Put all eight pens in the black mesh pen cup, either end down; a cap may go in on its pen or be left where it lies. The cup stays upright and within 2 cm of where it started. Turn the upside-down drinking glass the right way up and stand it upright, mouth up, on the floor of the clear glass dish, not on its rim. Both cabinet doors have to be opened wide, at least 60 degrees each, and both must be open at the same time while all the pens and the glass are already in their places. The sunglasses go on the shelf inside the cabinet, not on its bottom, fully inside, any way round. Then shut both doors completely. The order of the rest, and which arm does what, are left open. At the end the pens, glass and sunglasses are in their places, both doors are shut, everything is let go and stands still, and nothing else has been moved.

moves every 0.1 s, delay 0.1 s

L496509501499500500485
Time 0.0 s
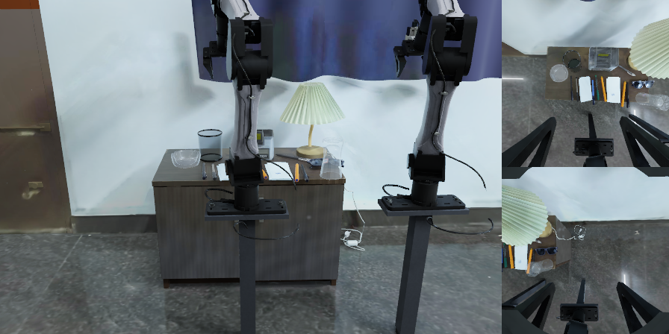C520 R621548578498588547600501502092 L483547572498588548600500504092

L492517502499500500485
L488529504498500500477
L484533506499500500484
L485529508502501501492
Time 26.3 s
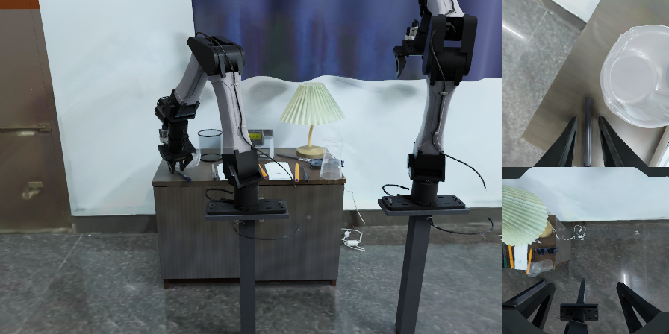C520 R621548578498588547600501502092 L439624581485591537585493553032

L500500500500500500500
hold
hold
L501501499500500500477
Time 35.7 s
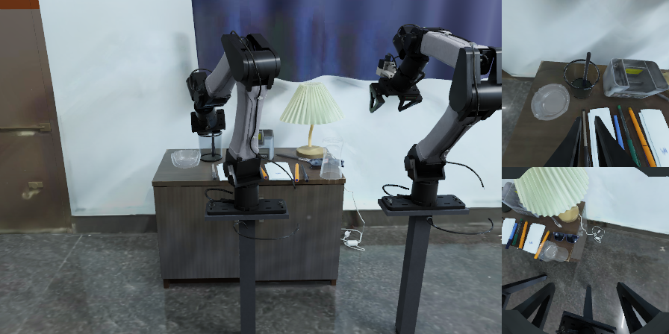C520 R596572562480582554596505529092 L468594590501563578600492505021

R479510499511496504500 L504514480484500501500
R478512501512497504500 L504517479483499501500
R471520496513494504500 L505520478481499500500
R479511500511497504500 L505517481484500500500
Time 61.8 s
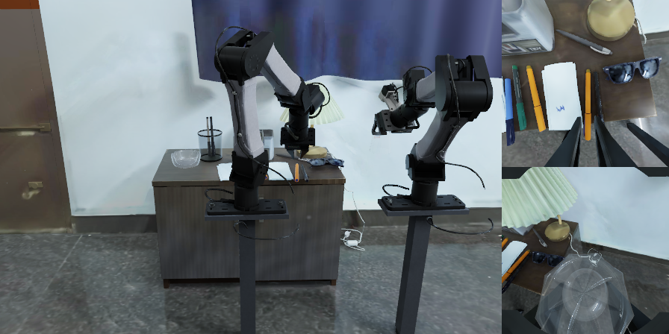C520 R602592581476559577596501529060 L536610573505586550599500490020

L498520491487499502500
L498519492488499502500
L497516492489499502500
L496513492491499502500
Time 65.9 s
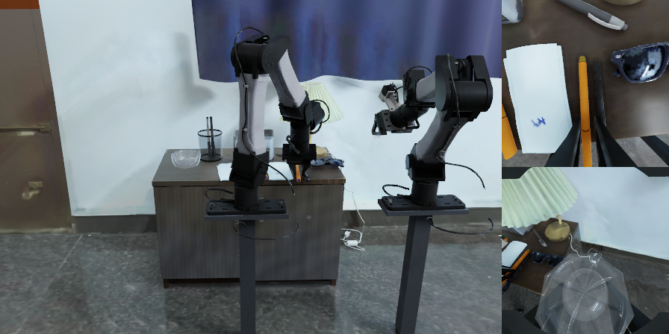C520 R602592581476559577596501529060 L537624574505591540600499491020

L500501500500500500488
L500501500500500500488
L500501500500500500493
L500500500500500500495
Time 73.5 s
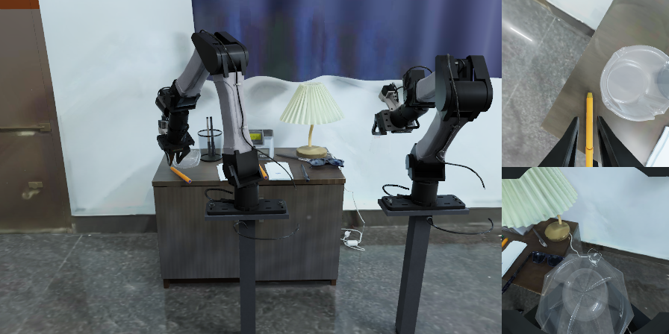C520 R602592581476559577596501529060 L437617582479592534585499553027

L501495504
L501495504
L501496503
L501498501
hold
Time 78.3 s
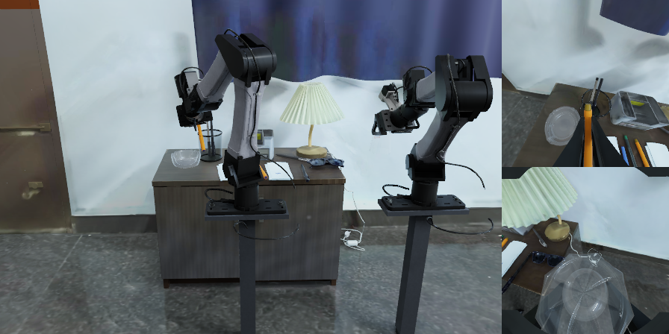C520 R602592581476559577596501529060 L457582598497534594598483510010

L528444533535512510491
L524447526532510509491
L521449519529508508491
L514457509522505507491
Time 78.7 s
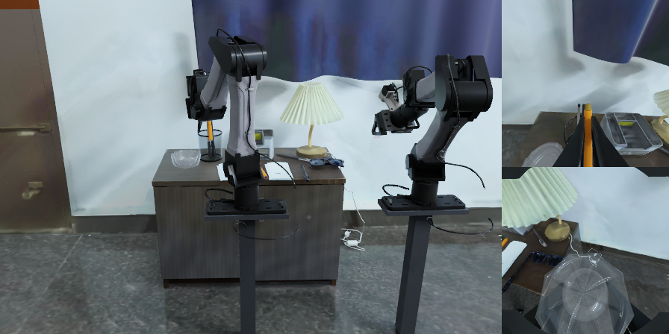C520 R602592581476559577596501529060 L464573608506511599599487496010

L509464503516503505491
L506472500512502504491
L505478500509502503491
L505481500508502503491
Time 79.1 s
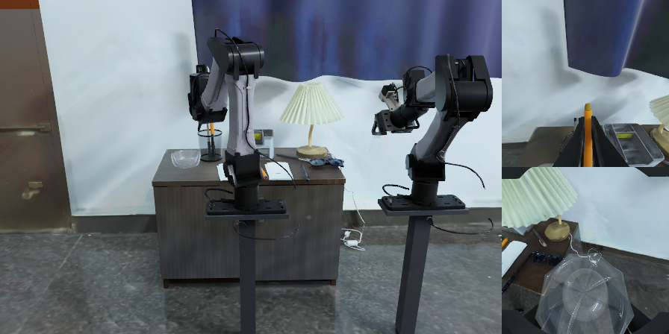C520 R602592581476559577596501529060 L466568610508500600599491493010

L505483500507501503491
L504486500506501502491
L503490500504501502491
L501494499
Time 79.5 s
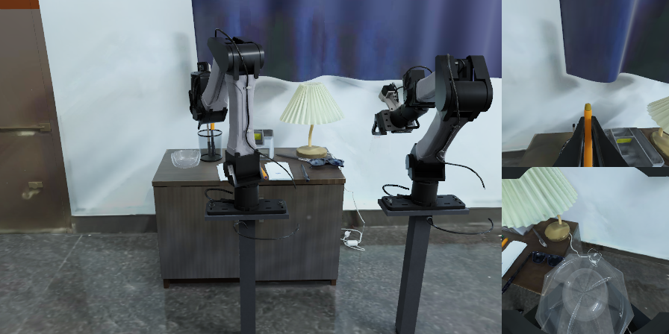C520 R602592581476559577596501529060 L467565610509495600599493491010

L500497499
L500499500
hold
hold
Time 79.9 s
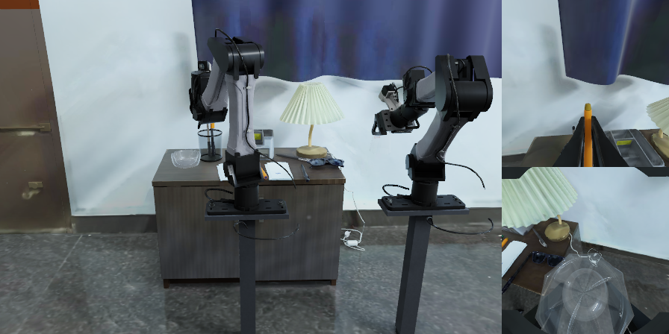C520 R602592581476559577596501529060 L467564610509494599599494490010

L499500508500500500509
L499501516
L498503531
L495503542
L494500533
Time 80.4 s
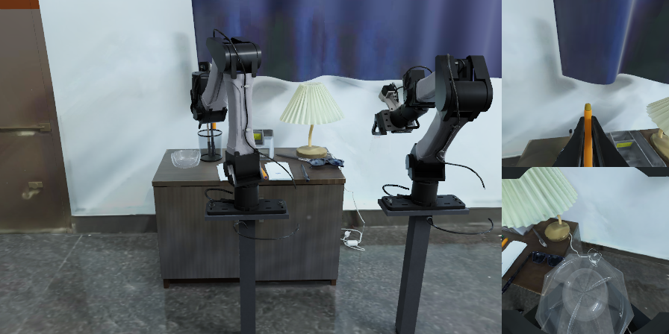C520 R602592581476559577596501529060 L469565615512495599599493487010

L492503525501496501500
L492507520501495501500
L493512517501496501500
L495517511501496501500
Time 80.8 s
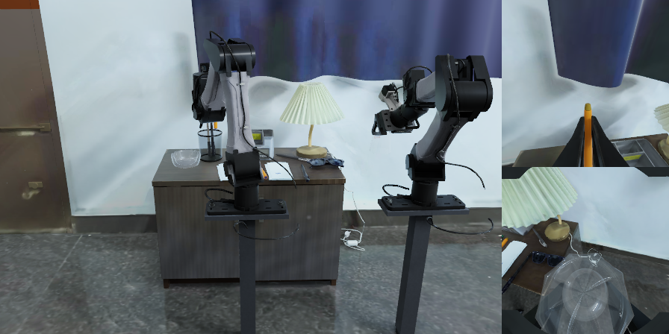C520 R602592581476559577596501529060 L469568623513496599599492487010

L496518505502496501500
L497519503503496501500
L498527502502496501500
L498534501500497501500
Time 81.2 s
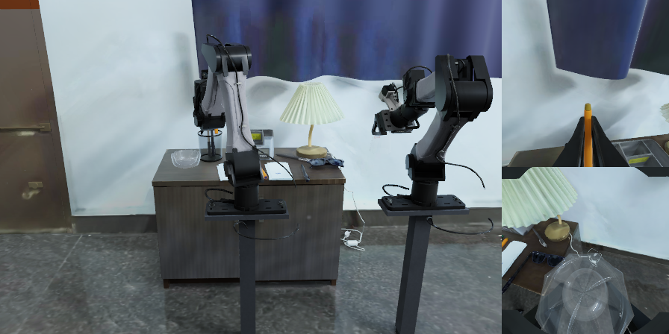C520 R602592581476559577596501529060 L469574625512494599599493487010

L497534500500497501500
L497531499501497501500
L497524498501497501500
L497519497501496501500
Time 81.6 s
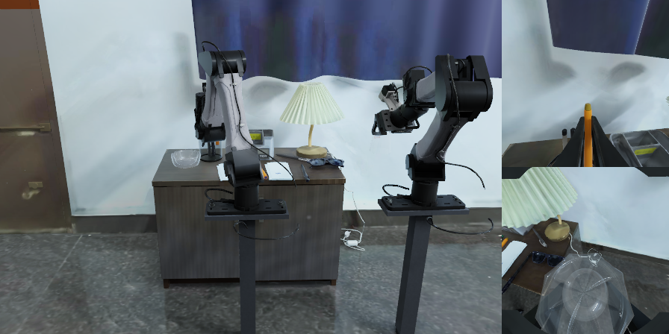C520 R602592581476559577596501529060 L469584625512495599599492487010

L497512497501496501514
L497509498501497501513
L497509498500497501508
L497510499499497500500
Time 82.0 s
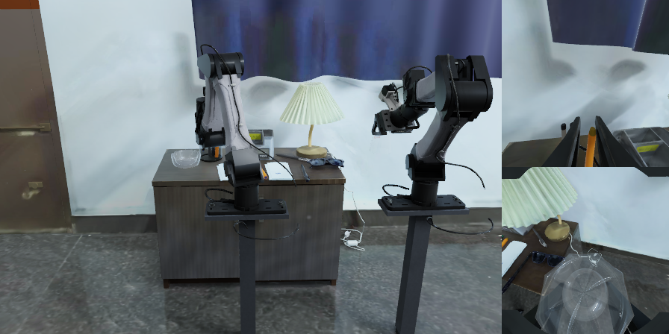C520 R602592581476559577596501529060 L470586625512493599599493487023

L496510497498497500500
L496510495498497500500
L496505481497497499500
L495499468497497500500
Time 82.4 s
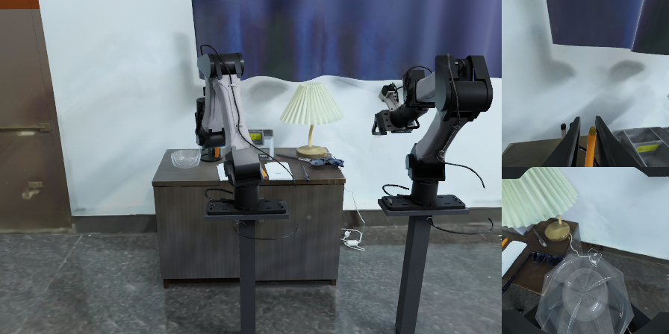C520 R602592581476559577596501529060 L470586624512493599599494487023

L495494472498497500500
L503478474499498502500
L514475475496498503500
L519482474492499502500
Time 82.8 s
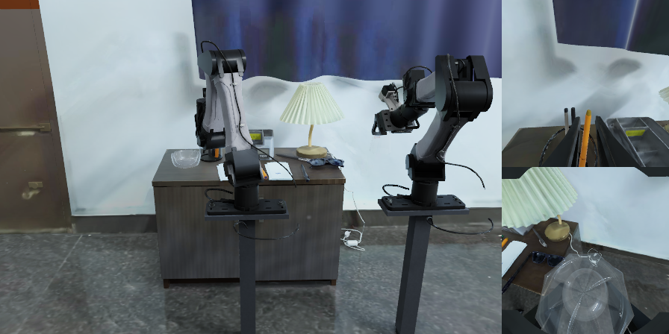C520 R602592581476559577596501529060 L470584615510495599599492490023

L524490477488498502500
L528502480484497502500
L532512479479496501500
L518516485482495501500
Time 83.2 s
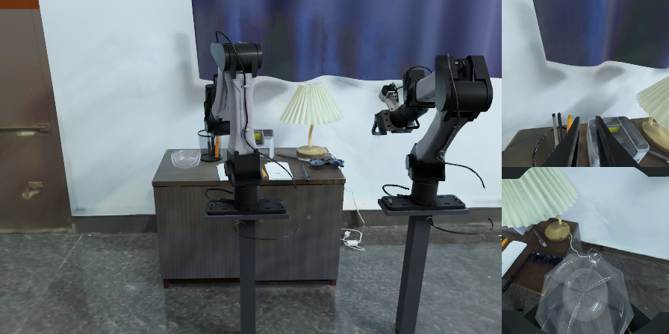C520 R602592581476559577596501529060 L481574608514499599599495486023

L516523484480493501505
L518532482477492501505
L529531476476494502500
L517524481482494503500
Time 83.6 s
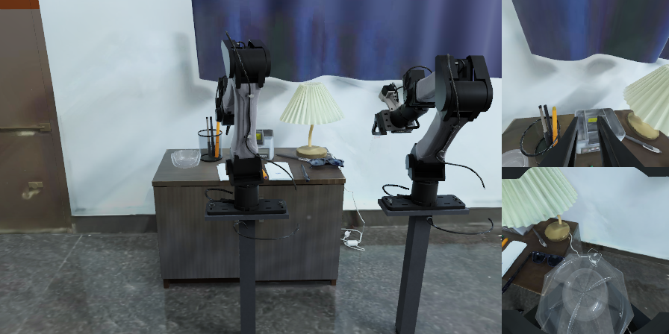C520 R602592581476559577596501529060 L492573603514511598599494487027

L513530480481492503500
L515538479478492503500
L525536474477493504500
L513528479482493503500
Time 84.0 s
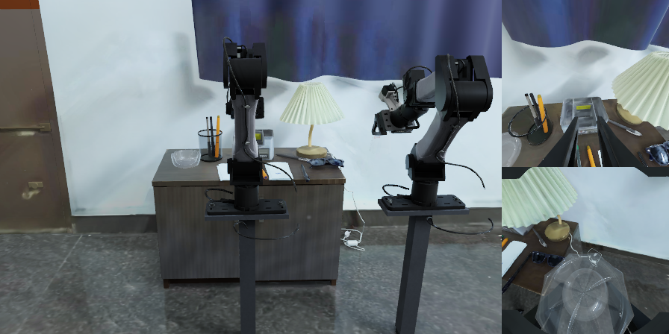C520 R602592581476559577596501529060 L502577598514524596599494487027

L509528479482491503500
L511529479481491503500
L521526476481492503500
L512516483486493503500
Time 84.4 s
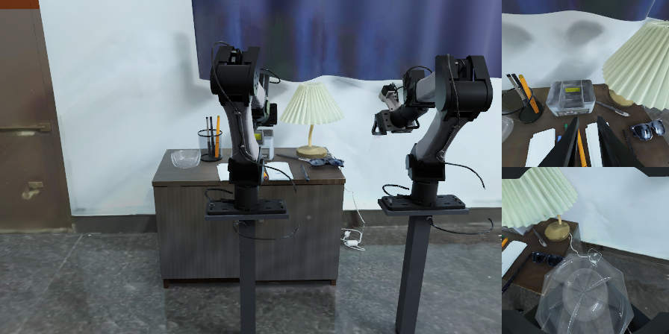C520 R602592581476559577596501529060 L511585592513540591599495488027

L509512485487491503505
L512511484486491503505
L521514480484492504500
L512512485487492504500
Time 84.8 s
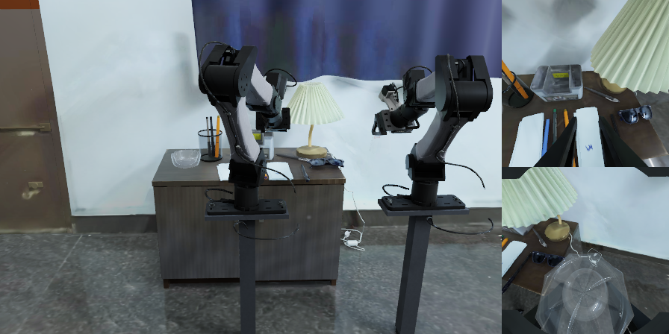C520 R602592581476559577596501529060 L521589586513551585599494489032

L507520484485491505500
L509523482484491505500
L518525479483492505500
L510517484487493505500
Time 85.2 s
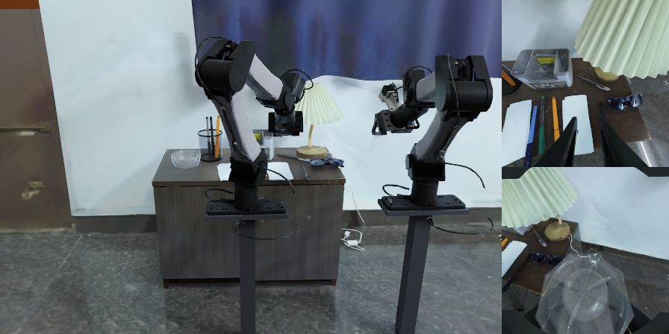C520 R602592581476559577596501529060 L529594581511563577599494490032

L506520485486492506500
L506524485485492506500
L511527484483493506500
L505520487487494506500
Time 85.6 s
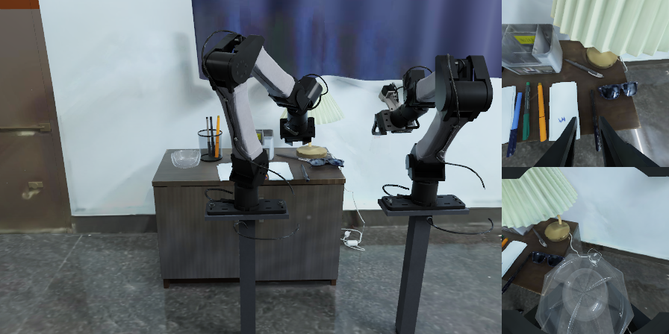C520 R602592581476559577596501529060 L537601576509573568600495493032

L499519489488494506500
L497519491488494506500
L498521491487496506500
L499520490487497505500
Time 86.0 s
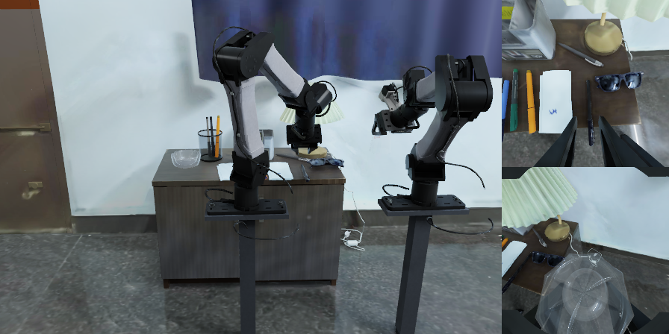C520 R602592581476559577596501529060 L540607574505580560600496497032

L498516490489498504500
L497511491491498504500
L496510492492499505500
L496510493492499505500
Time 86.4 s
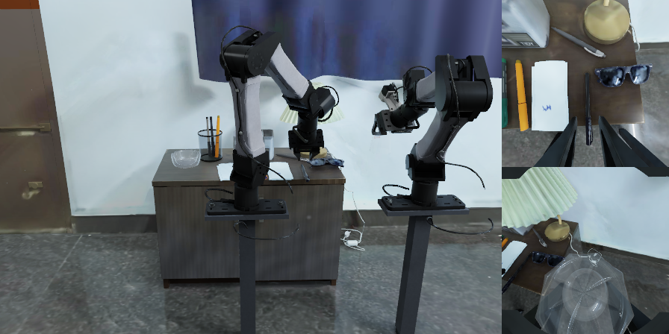C520 R602592581476559577596501529060 L541611573504584553600496499032

L496512493491499505500
L495513493491499505500
L494512493491499506500
L492509494492499506500
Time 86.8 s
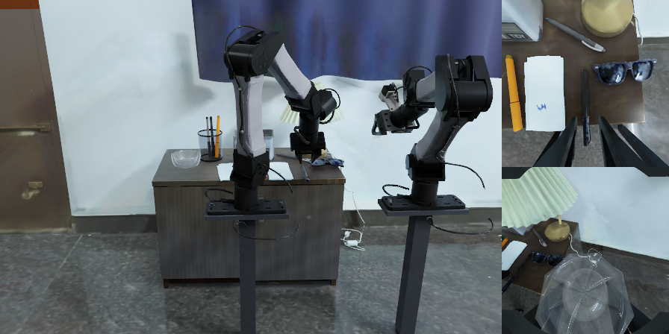C520 R602592581476559577596501529060 L543614572504587549600496498032

L492506494494499505500
L491504494495498505500
L491503494496498505500
L490503495496498506500
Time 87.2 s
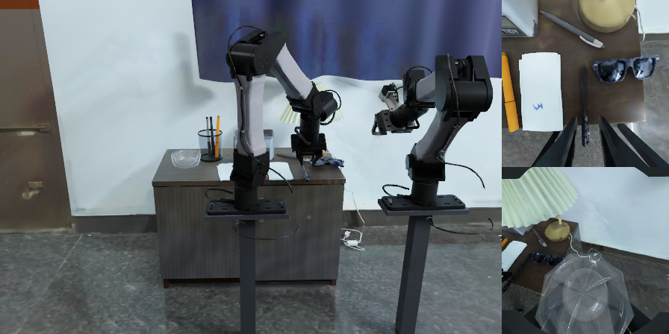C520 R602592581476559577596501529060 L543615572504588547600496498032

L489503495496499506500
L490503496496499505500
L492503496497499504500
L494502497498500503500
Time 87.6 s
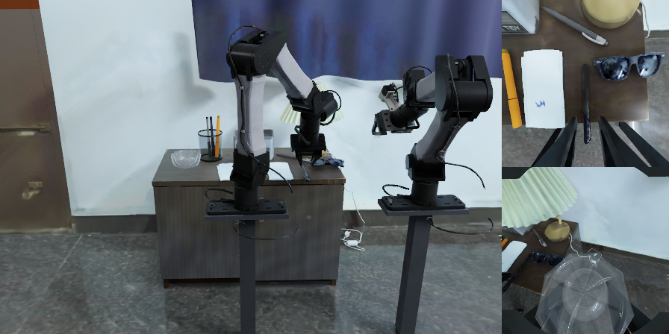C520 R602592581476559577596501529060 L542615571502589545600499499032

L496501499
L498500501
L499500502
L499499502
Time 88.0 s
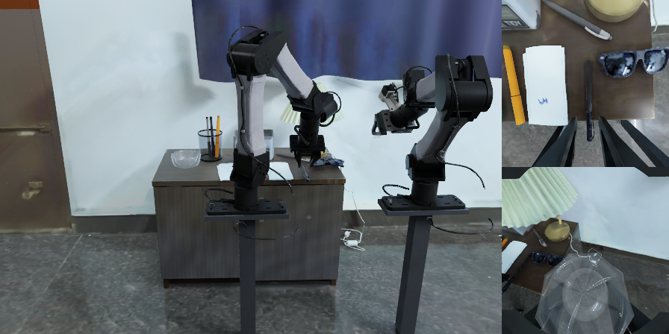C520 R602592581476559577596501529060 L541616570500590543600500499032

L499499502
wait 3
L501501501
L502503501
L502506501
L503509501501502500500
L504509501
L504510501
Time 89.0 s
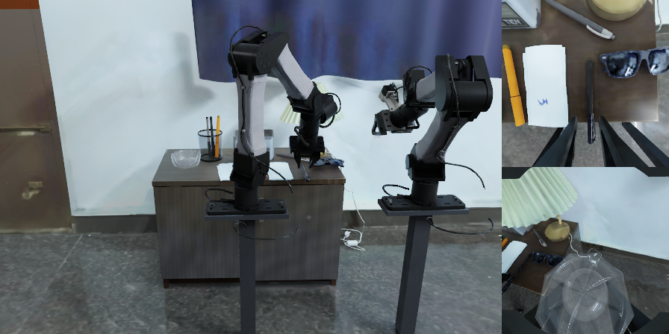C520 R602592581476559577596501529060 L541617571499590543600501499032

L503512499
L502513498500502500500
L501514497
L500515496
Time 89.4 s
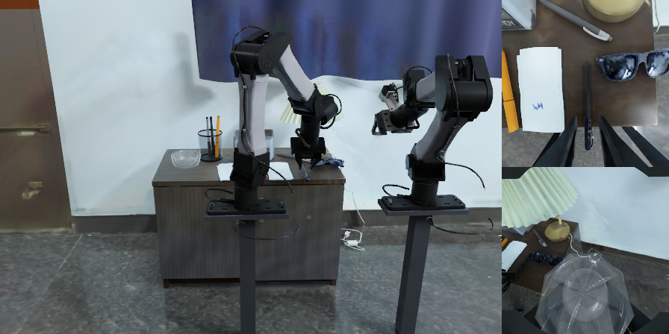C520 R602592581476559577596501529060 L542618572500590544600500499032

L499515495
L499516495
L499516495
L499514496
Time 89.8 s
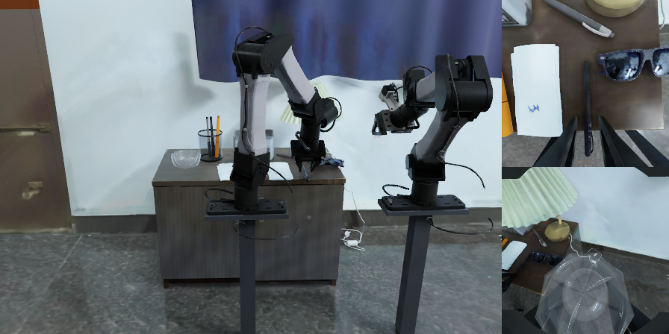C520 R602592581476559577596501529060 L542620572500590544600501499032

L499514496
L499514496
L499515495
L499516494
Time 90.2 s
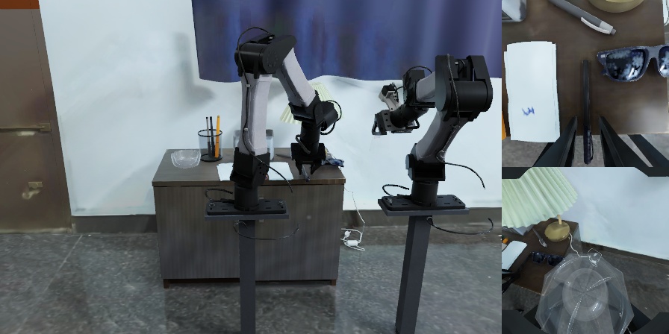C520 R602592581476559577596501529060 L542623572500590544600501498032

L499516495
L499516495
L498516494
L497517491
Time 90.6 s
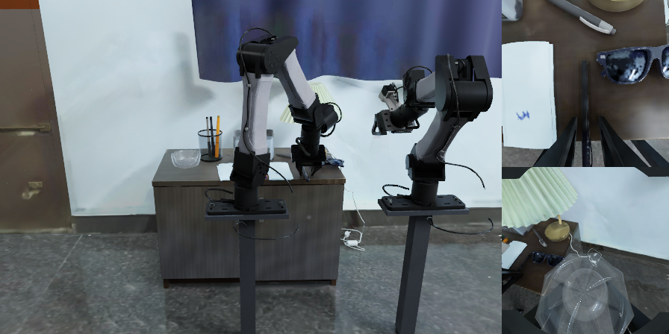C520 R602592581476559577596501529060 L543624573501589546600500499032

L496518489497502501500
L500500500500500500500
L500500500
hold
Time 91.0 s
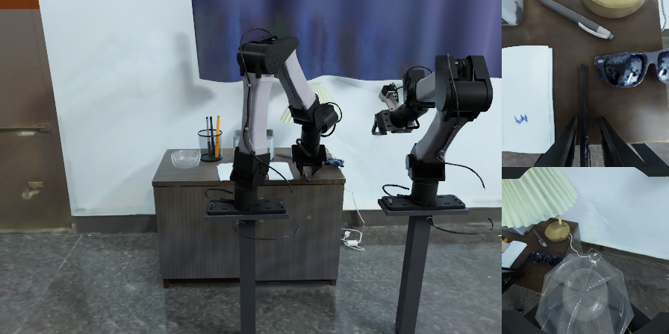C520 R602592581476559577596501529060 L543624574501588547600499499032

hold
L500502498
L499502498
L500502498500500500476
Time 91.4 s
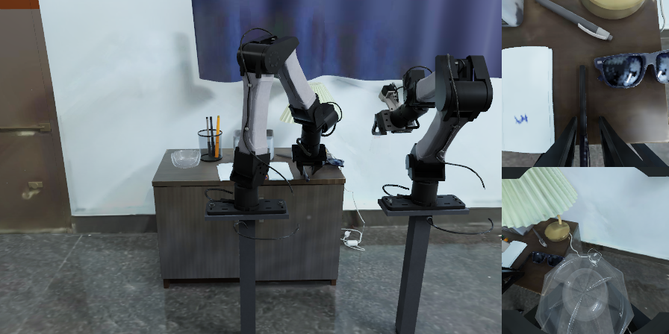C520 R602592581476559577596501529060 L543624574501588547600499499032

L500502499500500500476
L500502499500500500479
L500501499500500500491
L500501499500500500493
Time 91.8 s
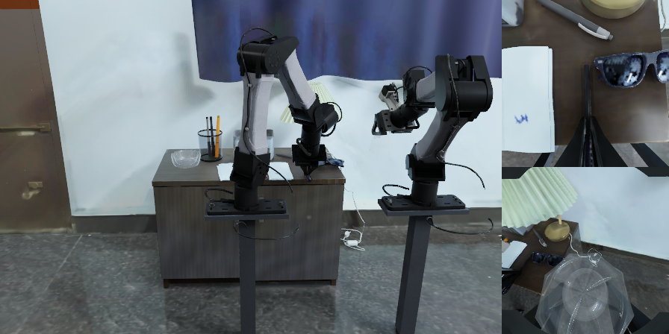C520 R602592581476559577596501529060 L543624574501588547600499499008

L500501499500500500493
L500501499500500500493
hold
L500501499499500500493
L500500499498500500493
L500498499495500500493
L500496498492500500493
L500494497491500500493
L500493495492501499493
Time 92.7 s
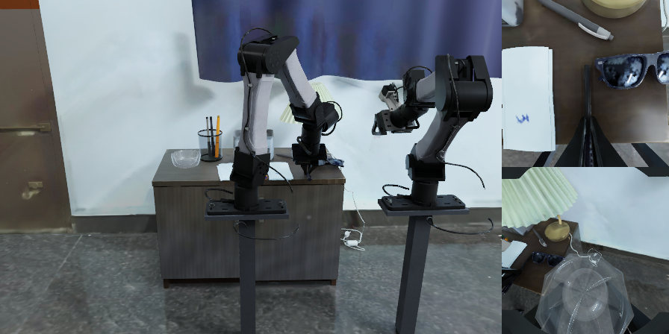C520 R602592581476559577596501529060 L543623574500589545600500499008

L499482490494501499493
L499471487496500499493
L491453485500496498493
L483437484504493497493
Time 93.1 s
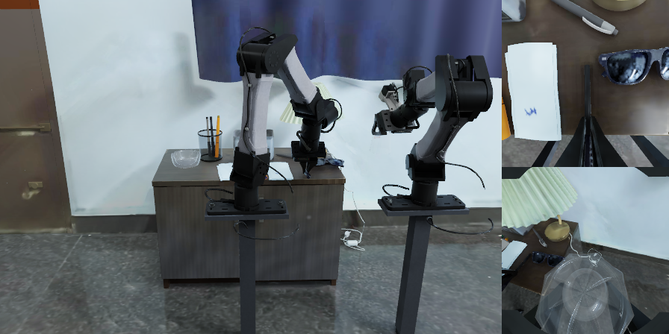C520 R602592581476559577596501529060 L542620572498592540600502500008

L467436486506489497493
L452442487506487499493
L445460489503487501493
L443473491502488503493
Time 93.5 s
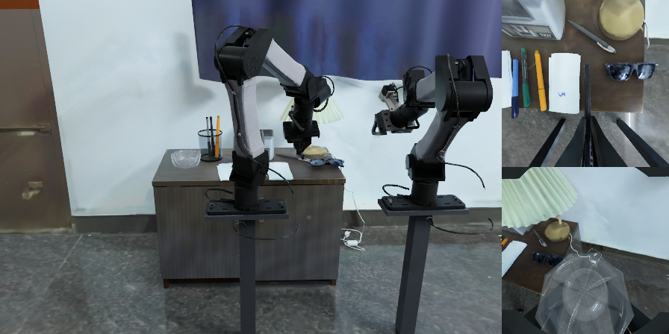C520 R602592581476559577596501529060 L534603569499589545600497508008

L447483490500491503493
L462492490500496504493
L463495490499498503493
L461496491500498502493
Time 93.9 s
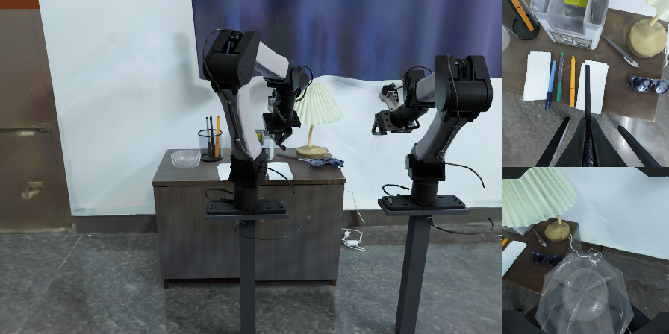C520 R602592581476559577596501529060 L519597569492588546598498521008

L454494492500497501493
L468494492
L472496493500501500493
L470499493500501500493
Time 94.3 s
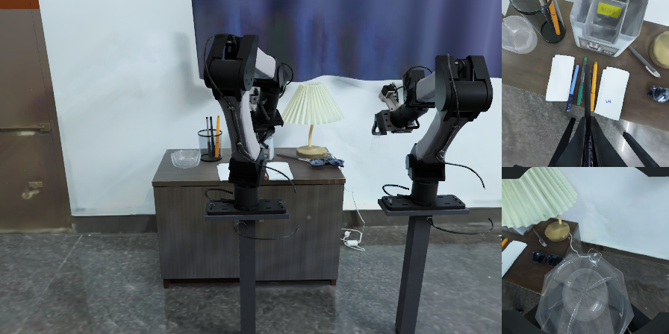C520 R602592581476559577596501529060 L505595569486588546596500529008

L461499493500499499493
L473497494
L476496496502502498493
L474497497502503498493
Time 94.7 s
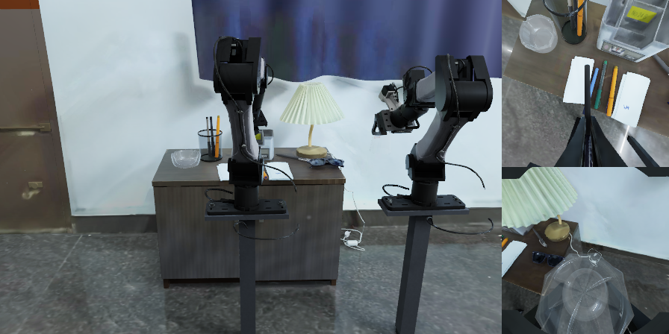C520 R602592581476559577596501529060 L493596568482589543594502535008

L464497498503500498493
L475496500504502499493
L478495504505503499493
L475495506506503499493
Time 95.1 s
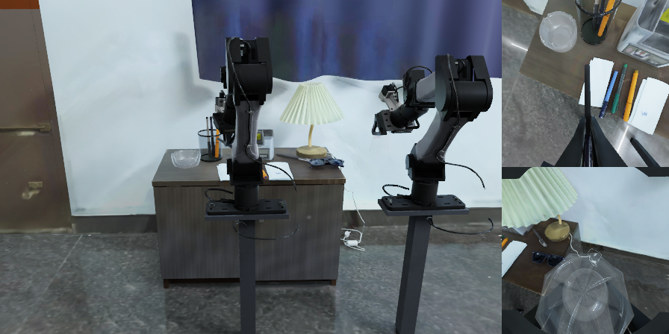C520 R602592581476559577596501529060 L481596566480590539592503540008

L465495506506501499493
L475496508506502499493
L476497511506504499493
L472495513507503500493
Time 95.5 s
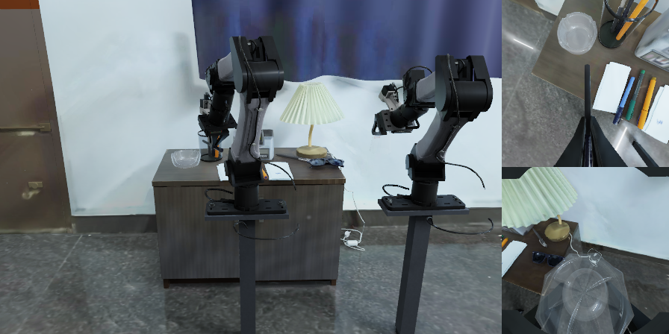C520 R602592581476559577596501529060 L470598565478590538589503545008

L463495513507501500493
L472491514508502501493
L472491518509503502493
L468494520509503502493
